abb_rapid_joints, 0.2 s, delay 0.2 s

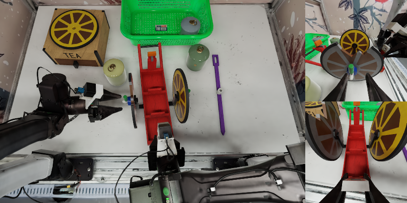R joints 100 94 54 -53 52 96, 89 -28 107, 78 11 -62, 12 -99 -3, 32. L joints -8 74 13 28 72 29, 201 114 130, 12 -97 -19, -99 -13 5, 37. Camera -1 0 700, 34 0 -94, 0 -100 0
T_ROB_R: MoveAbsJ [100.4,94.3,54.4,-53.2,52.4,95.8], vmax, fine, tool0;
T_ROB_R: g_MoveTo 32.0;
T_ROB_L: MoveAbsJ [-8.3,74.1,12.9,28.3,71.5,29.4], vmax, fine, tool0;
T_ROB_L: g_MoveTo 37.3;

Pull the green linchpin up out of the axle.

T_ROB_R: g_MoveTo 0.0;
T_ROB_L: MoveAbsJ [-11.8,78.9,12.3,42.4,65.8,22.7], vmax, fine, tool0;
T_ROB_L: g_MoveTo 36.3;
